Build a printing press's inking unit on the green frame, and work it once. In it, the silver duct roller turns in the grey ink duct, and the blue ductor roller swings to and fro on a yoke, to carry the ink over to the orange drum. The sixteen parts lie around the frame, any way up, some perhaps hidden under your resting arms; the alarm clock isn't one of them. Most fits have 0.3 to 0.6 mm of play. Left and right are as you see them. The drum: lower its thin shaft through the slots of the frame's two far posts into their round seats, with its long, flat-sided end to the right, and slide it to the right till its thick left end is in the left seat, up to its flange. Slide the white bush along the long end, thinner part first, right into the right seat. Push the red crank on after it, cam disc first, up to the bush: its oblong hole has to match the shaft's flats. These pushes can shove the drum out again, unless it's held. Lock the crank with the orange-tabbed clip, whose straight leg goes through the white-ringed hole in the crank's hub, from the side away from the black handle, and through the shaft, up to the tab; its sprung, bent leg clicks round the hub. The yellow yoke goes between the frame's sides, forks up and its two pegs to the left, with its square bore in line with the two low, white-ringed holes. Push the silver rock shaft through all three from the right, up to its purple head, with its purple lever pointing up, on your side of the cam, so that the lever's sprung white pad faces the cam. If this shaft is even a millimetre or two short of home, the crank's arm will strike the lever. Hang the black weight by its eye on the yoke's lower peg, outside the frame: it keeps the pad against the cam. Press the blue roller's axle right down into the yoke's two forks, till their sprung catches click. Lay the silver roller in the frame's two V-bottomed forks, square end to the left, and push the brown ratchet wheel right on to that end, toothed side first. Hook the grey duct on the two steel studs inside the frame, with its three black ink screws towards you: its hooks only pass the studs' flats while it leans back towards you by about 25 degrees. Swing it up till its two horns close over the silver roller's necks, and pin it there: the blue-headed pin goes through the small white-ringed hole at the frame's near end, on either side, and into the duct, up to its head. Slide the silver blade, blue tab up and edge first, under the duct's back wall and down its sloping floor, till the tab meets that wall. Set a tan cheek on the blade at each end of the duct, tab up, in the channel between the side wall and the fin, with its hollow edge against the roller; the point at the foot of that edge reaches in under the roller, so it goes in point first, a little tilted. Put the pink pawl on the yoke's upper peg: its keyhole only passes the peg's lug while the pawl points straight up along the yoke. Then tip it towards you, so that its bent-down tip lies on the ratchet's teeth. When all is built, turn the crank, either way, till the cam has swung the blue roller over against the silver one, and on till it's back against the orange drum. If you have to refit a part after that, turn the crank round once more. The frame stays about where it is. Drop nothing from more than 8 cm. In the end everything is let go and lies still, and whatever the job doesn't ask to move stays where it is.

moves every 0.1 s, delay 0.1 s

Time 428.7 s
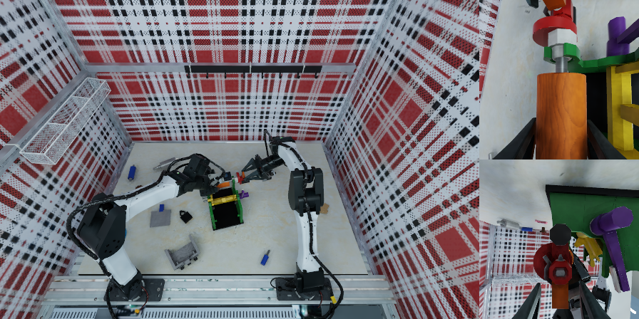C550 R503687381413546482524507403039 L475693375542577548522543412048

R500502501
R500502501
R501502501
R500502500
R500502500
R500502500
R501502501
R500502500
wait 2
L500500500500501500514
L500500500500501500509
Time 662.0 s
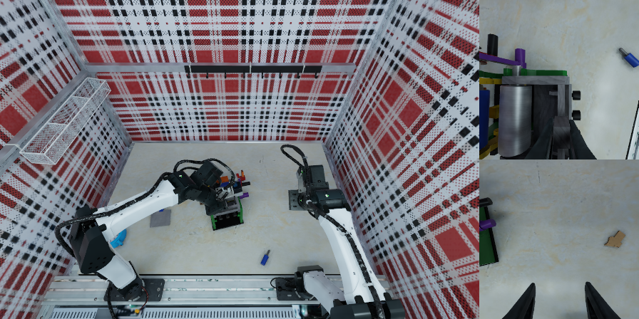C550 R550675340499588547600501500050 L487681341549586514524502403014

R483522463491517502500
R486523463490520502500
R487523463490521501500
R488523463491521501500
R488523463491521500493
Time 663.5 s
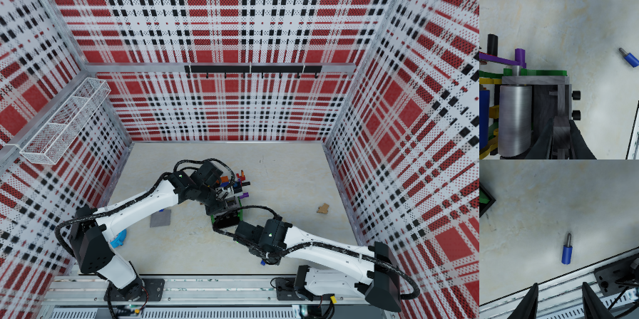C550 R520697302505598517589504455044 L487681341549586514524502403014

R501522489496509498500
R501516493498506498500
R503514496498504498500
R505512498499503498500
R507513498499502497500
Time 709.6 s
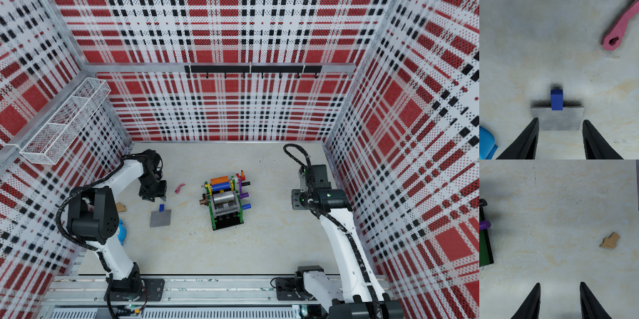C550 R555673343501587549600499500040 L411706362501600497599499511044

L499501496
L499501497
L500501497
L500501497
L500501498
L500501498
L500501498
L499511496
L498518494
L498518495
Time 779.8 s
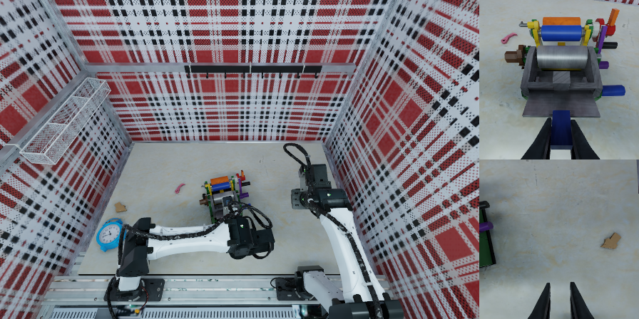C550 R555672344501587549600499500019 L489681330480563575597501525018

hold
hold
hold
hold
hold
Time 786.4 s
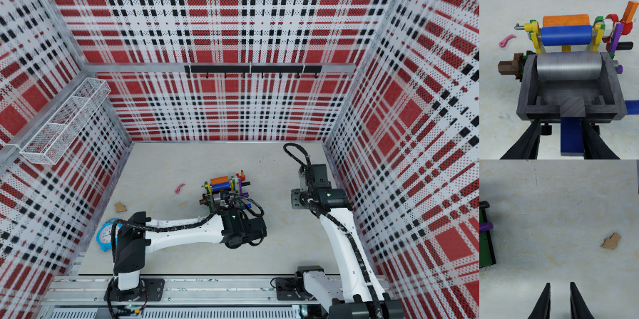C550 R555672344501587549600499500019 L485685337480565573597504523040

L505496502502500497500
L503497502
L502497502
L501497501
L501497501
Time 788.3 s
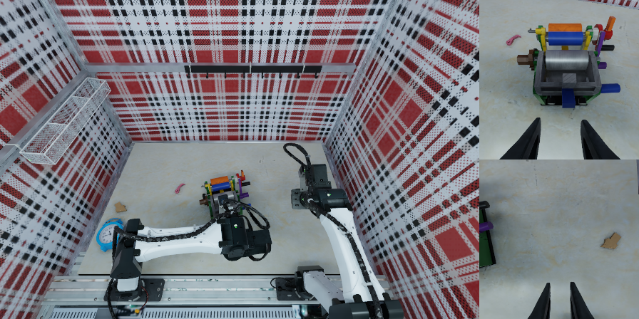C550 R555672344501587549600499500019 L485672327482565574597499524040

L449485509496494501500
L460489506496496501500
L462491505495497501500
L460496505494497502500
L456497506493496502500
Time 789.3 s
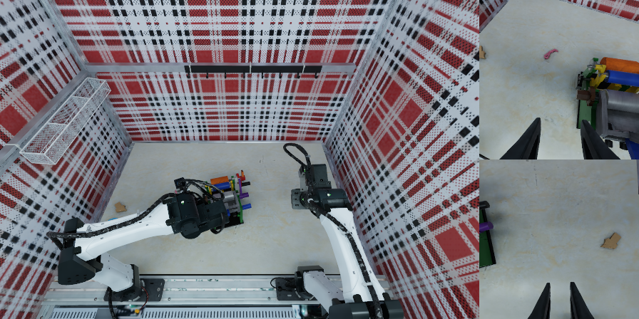C550 R555672344501587549600499500019 L451665336472568568592498539040

L472508504495499498500
L473509505495500498500
L471511506495500499500
L461513508494498499500
L472508505495499498500
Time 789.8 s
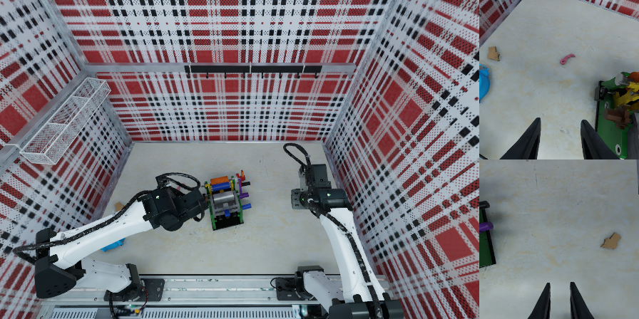C550 R555672344501587549600499500019 L435668340468570564589499546040

L474509505496501497509
L472512507495501497509
L464515508495499498505
L475510507496501497500
L479510508497503497500
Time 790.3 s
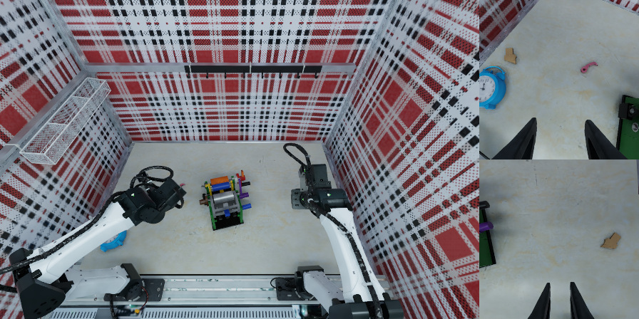C550 R555672344501587549600499500019 L420670342464572559585500552049

L476513509496502497500
L467515511496500497500
L478511509498502497500
L480511510498504496500
L478512512499504496500
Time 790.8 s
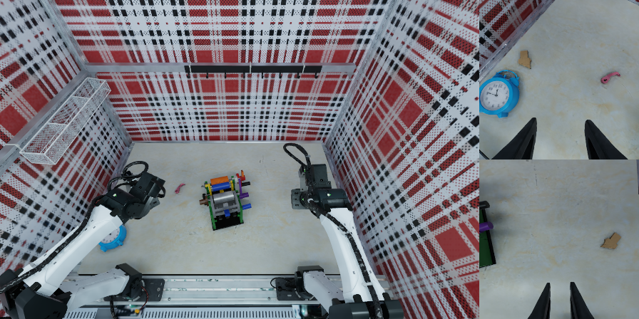C550 R555672344501587549600499500019 L407674345462575554583502556049

L469514514499502496500
L480511512500503496500
L482511515500504496500
L480513516501504496500
L471518517500502496500
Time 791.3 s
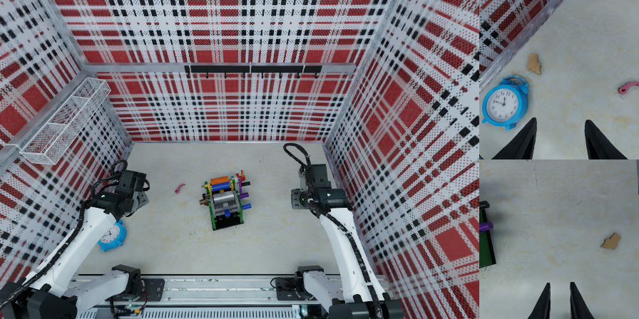C550 R555672344501587549600499500019 L393679348460577549579502561049

L480515515500504496500
L483517518501505496500
L481520519502505496500
L474525519502502497500
L481520517502503497500
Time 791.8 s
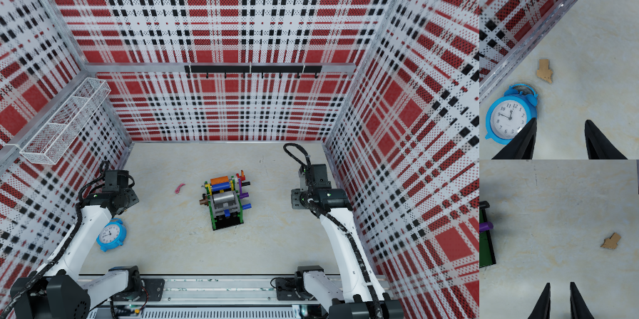C550 R555672344501587549600499500019 L381687350459581543576504565049

L482518519504504497500
L479518520505503497500
L472524520504502498500
L480519518503503498500
L484517520504504498500
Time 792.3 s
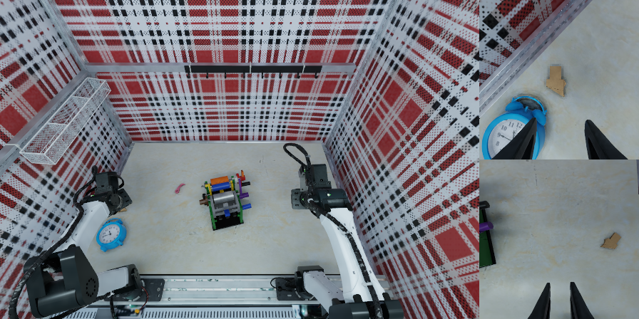C550 R555672344501587549600499500019 L370697353459583539574504568049

L486514521506504499500
L484515519505503499500
L486515517505503499500
L490510515505503499500
L494508515505503499500
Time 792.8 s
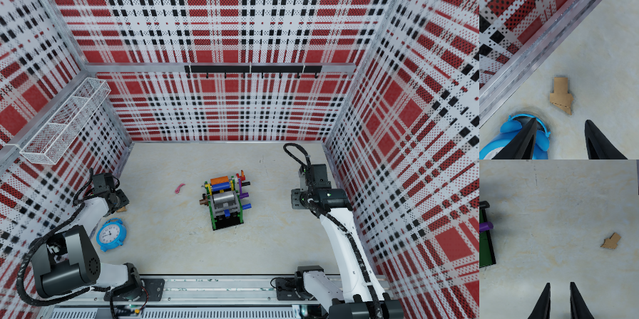C550 R555672344501587549600499500019 L364703356460583539573504568049

L496508514505504499500
L497509513505503499500
L497508511504503499500
L497508511504503499500
L497508511504503499500
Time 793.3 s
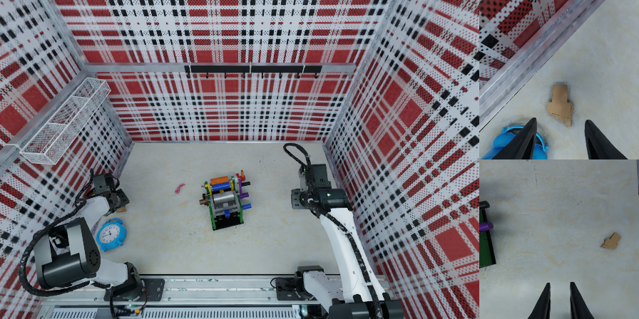C550 R555672344501587549600499500019 L363706359460582540574504568049

L497507510504503498500
L498505509504503498500
L499503507504503498500
L500502507504503499500
L501501506504503499500
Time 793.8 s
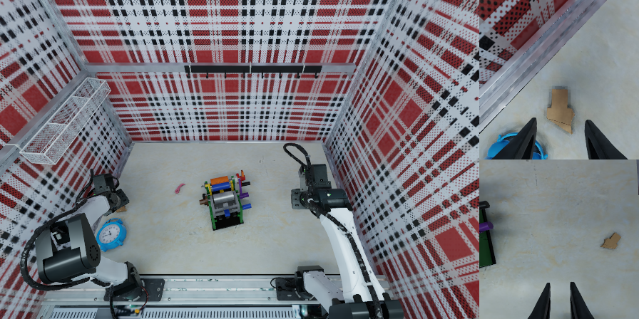C550 R555672344501587549600499500019 L362707360460582540574503568049

L501502506503503499500
L501502505503503499500
L501502505503503499500
L501502505503503499500
L501502505503503498500
L502502505503503498500
L501502504502502499500
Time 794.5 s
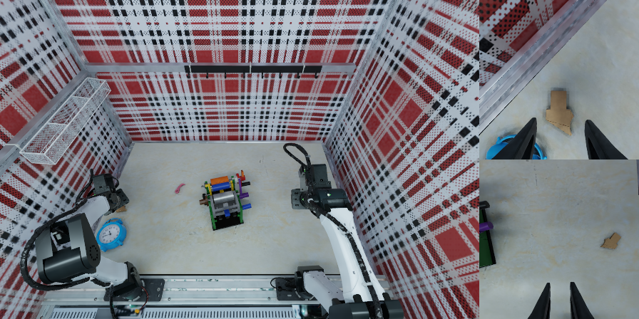C550 R555672344501587549600499500019 L362707360460582541574502567049

L501502504502502499500
L501502504
L501502503
L501502503
L501502503
L501502503
L501502503
L501501503
L501501502
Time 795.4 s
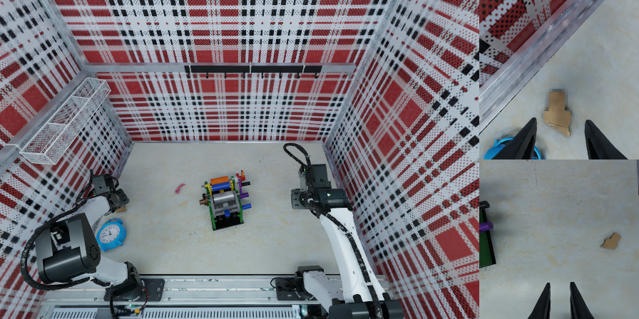C550 R555672344501587549600499500019 L362708361461582543575501566049

hold
hold
hold
L495508502
L491515504
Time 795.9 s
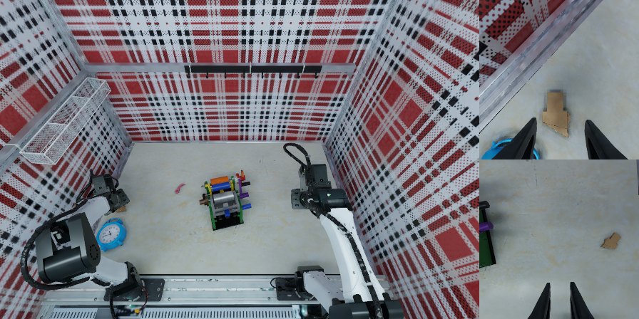C550 R555672344501587549600499500019 L362708361462581543575500566049

L491515504
L492513505
L492508507
L492508508
L493508507
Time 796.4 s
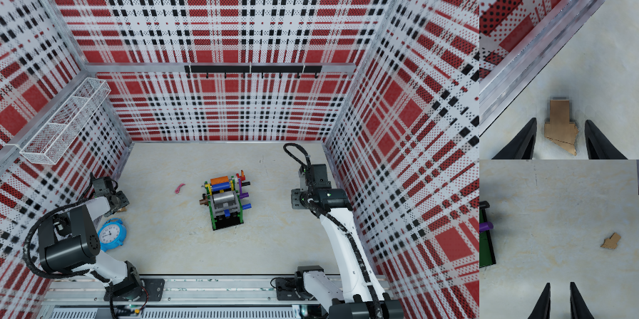C550 R555672344501587549600499500019 L359715362462582542575501566049

L496504505
L497503505
L496503505
L496506505
L495507505
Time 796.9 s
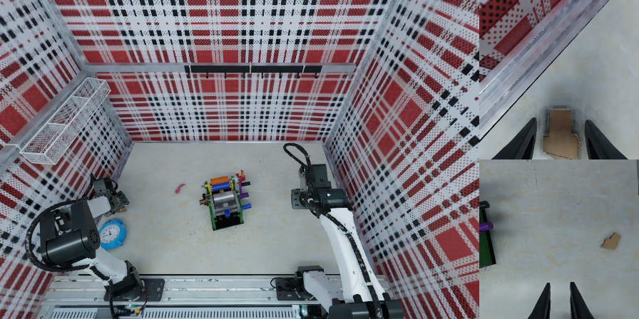C550 R555672344501587549600499500019 L357717364462582543575501566049

L496503505
L497500504
L498497504
L498497504
L498497503
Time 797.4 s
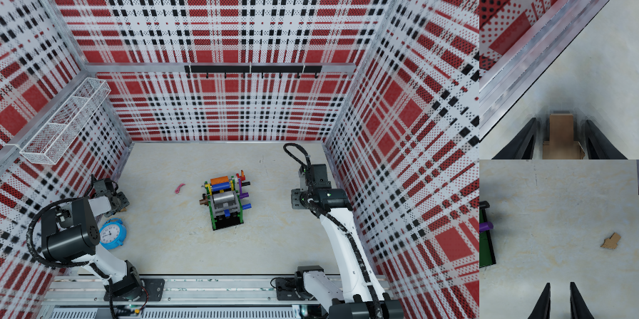C550 R555672344501587549600499500019 L357719364462582543575501566049

L499498503
L499498503
L499498503
L499498502
L499498502
L499498502
L499498502
L499498502
L499498502
L499498502
L499498502
L499498502
L499498502
L499498502
L499498502
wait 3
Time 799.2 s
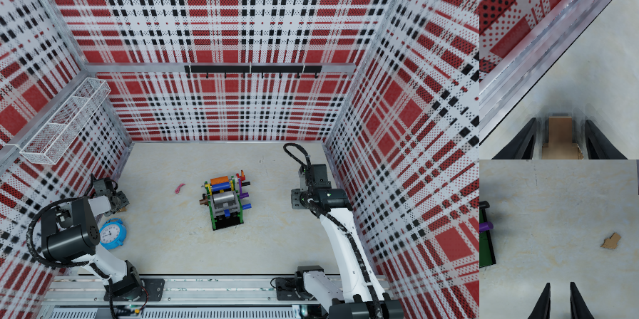C550 R555672344501587549600499500019 L357718365462582543575500566049

L500500500500500499460
L500500500500500499460
L500501500500500499470
L500501499500499500478
L501501499500499500478
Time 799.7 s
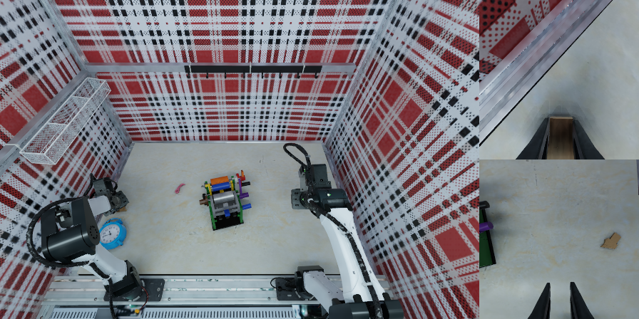C550 R555672344501587549600499500019 L356718365462582544575500566023

L500500499500499500478
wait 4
L501487499
L502475499500500500490
L515460509500505503490
L528448518502510507490
L542445523502515510490
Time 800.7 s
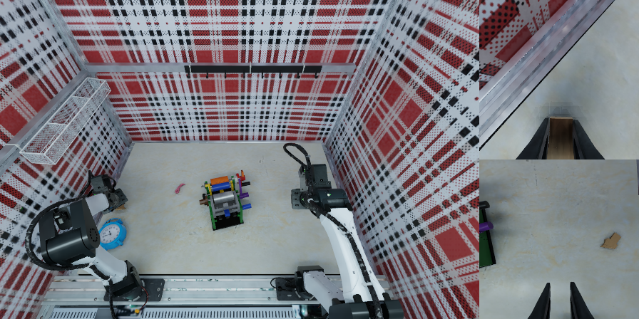C550 R555672344501587549600499500019 L359710368462580546577500563023

L549450522500517511490
L550455515499517511490
L549456511499516512490
L551455506500516512490
L552453503501516512490
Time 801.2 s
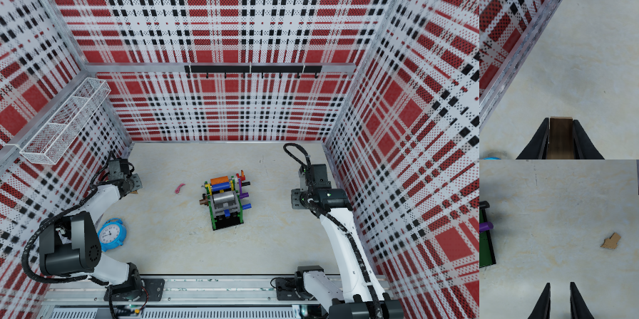C550 R555672344501587549600499500019 L382693379467575558591508541023

L553453499502517512490
L552454495502517512490
L546460491502515511490
L538465489501513510490
L533469488501512509490
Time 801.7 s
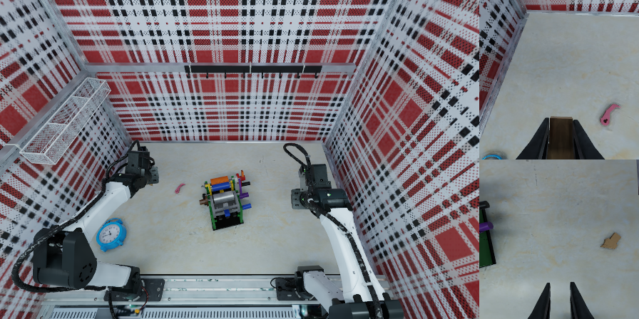C550 R555672344501587549600499500019 L405677380475569568597517518023

L520477489501508507490
L522477488502508506490
L525476486502509506490
L532471485503511506490
L525474488503509505490
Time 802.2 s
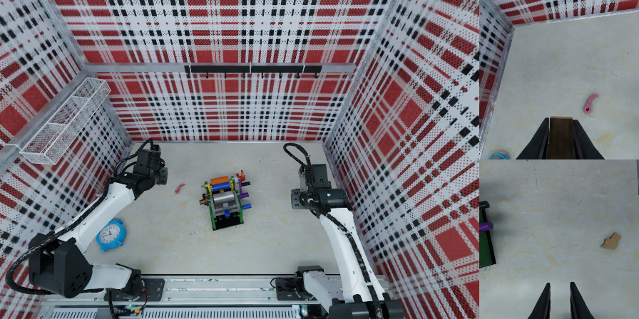C550 R555672344501587549600499500019 L418671376482567572597522503023

L522475486503509505490
L524476483503510506490
L529474480503512506490
L524476484503510505490
L521477483503509505490
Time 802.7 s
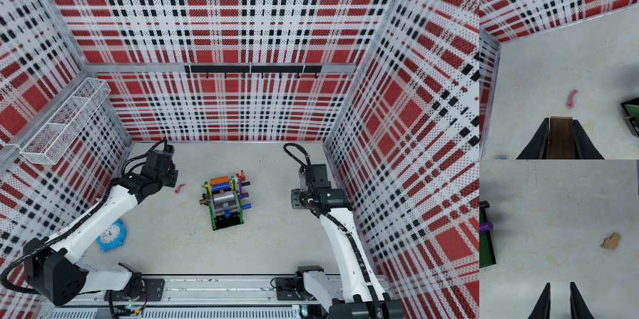C550 R555672344501587549600499500019 L431664372492565575596526488023

L523479481503510505490
L529478477503513505490
L522479481503510504490
L520479480503510504490
L522481478503511504490
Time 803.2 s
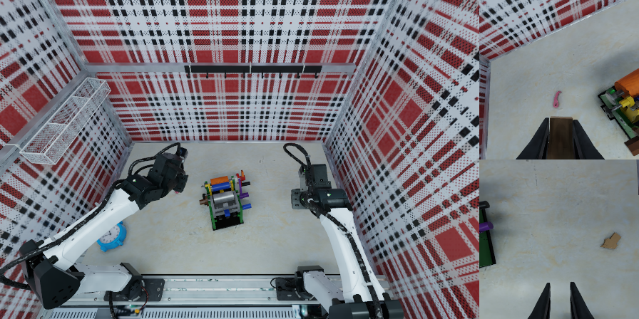C550 R555672344501587549600499500019 L443660366501564577592530474023

L528481474502513504490
L521483479502510503490
L519483479502510503490
L521487477502511504490
L527487473502513504490
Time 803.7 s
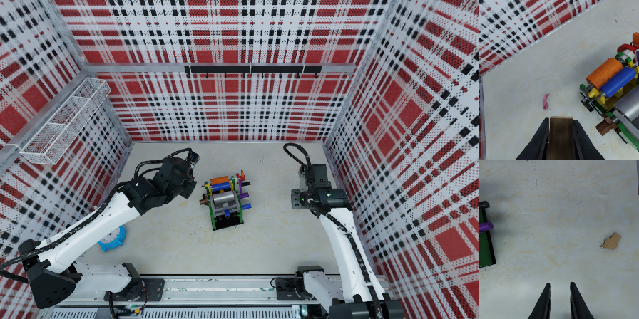C550 R555672344501587549600499500019 L454656358512564576585533459023

L521488478502510503490
L520491480501509503490
L522494479501510503490
L529497475500512503490
L522499480500509503490
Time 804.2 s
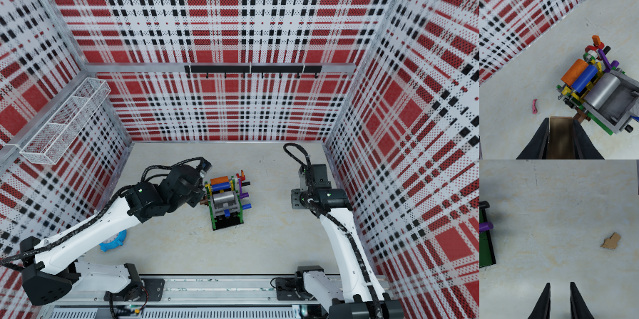C550 R555672344501587549600499500019 L467654348524564573577534445023

L522501482499508503490
L524502481499508502490
L530505479498509502490
L535509476497510501490
L531509480497508500490
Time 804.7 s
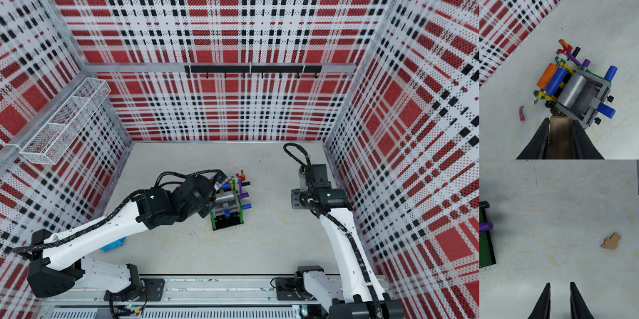C550 R555672344501587549600499500019 L479656340531567567567535434023

L531512481496506499490
L533513481495505498490
L538515480495505496490
L529510485496504496490
L528512488496502495490
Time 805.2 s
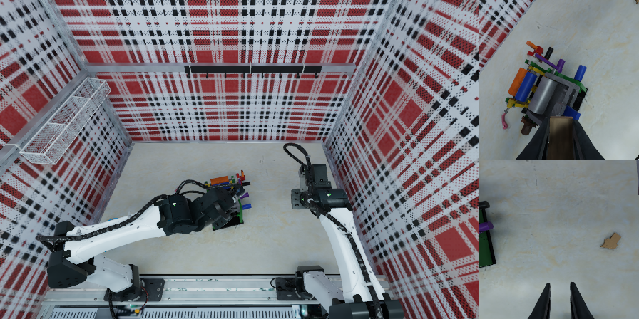C550 R555672344501587549600499500019 L491664332535572560560532427023

L529514489495501495490
L536520487494501494490
L529516489495501495490
L528518490495499494490
L528518492494498494490
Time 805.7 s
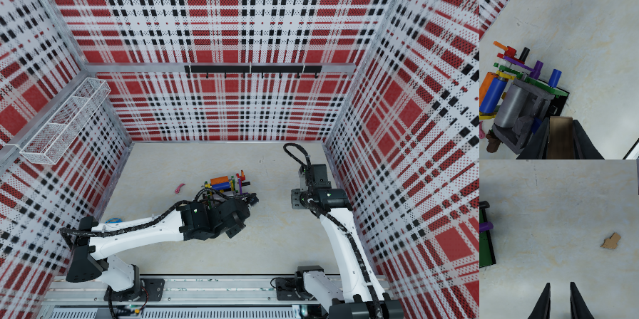C550 R555672344501587549600499500019 L500673329537575555560527424023

L533525491493497494490
L526520492494498495490
L524522494494497494490
L524522496494495493490
L528529496493494493490
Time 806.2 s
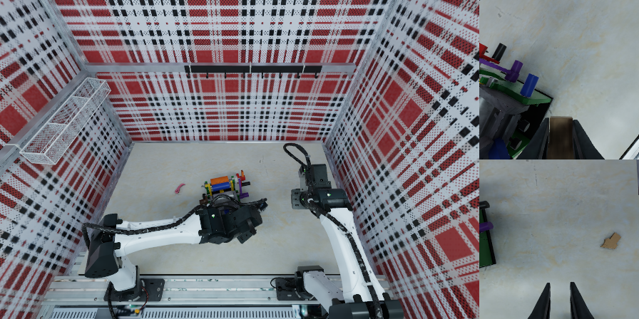C550 R555672344501587549600499500019 L509683328537577551564519425023

L522525496494496495490
L521526496494495494490
L521525498495494493490
L523533500494492493490
L518529499495494495490
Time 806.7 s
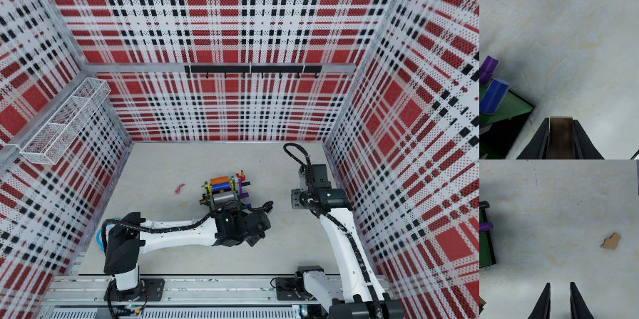C550 R555672344501587549600499500019 L516696328536580548570511429023

L516530500494493495490
L515526501494493493490
L515528502494492493490
L512526502495493495490
L509523501496495496490
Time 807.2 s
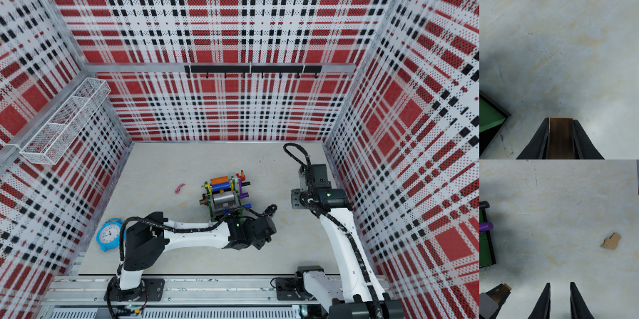C550 R555672344501587549600499500019 L521709328535582546575504434023

L507517501497496497490
L506514502498497497490
L503513502499497498490
L501513501
L500513501
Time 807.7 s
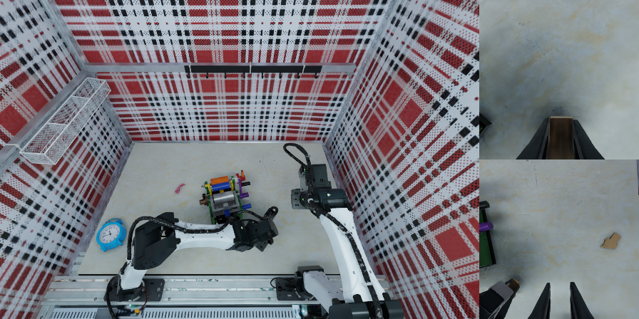C550 R555672344501587549600499500019 L523714328537581545577500437023

L498515500
L496515499
L494516499
L494517499
L494515499
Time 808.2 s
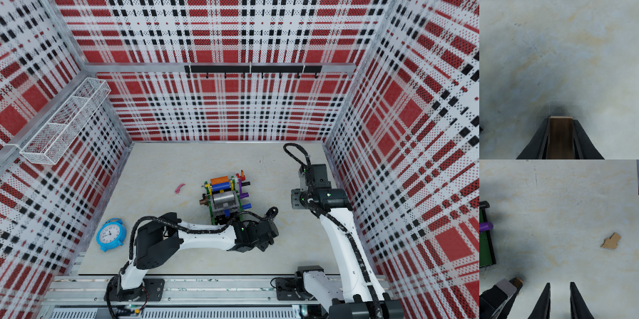C550 R555672344501587549600499500019 L525715329538580546578499437023

L493514499
L493512499
L493510499
L493510499
L493510499
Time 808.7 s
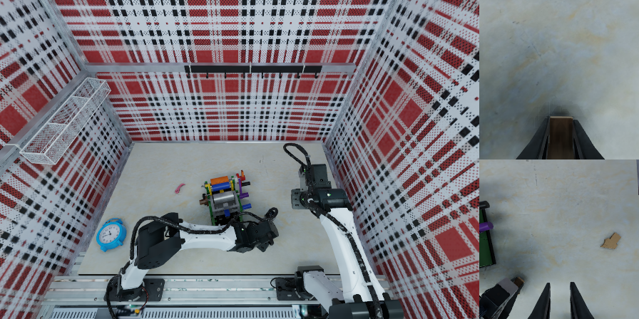C550 R555672344501587549600499500019 L525716329538580546578499437023

L493511499
L493510499
L493510499
L493510499
L493511499
L493511499
L493509499
L494508499
L495507499
L495506500
L496506500
L496506500
L496506500
L496506500
L496506500
L496505500
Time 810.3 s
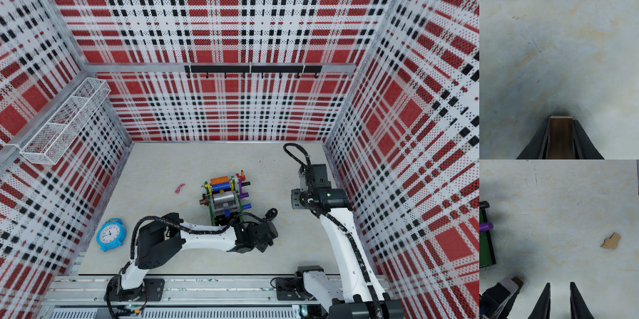C550 R555672344501587549600499500019 L524718329537581545578500437023

L496504500
L498502500
L498501499
L498501500500500500516
L498501500500500500516
L498501500500500501514
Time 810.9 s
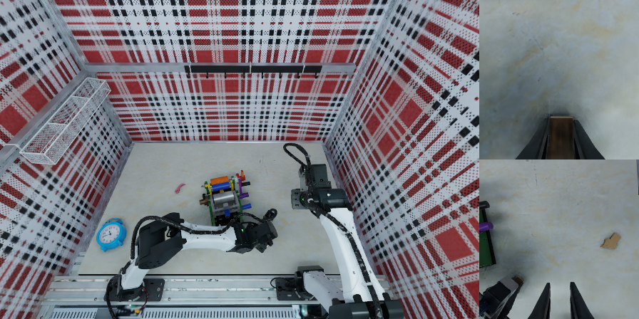C550 R555672344501587549600499500019 L523719329536581545578500438037

hold
hold
hold
hold
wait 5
L501498500
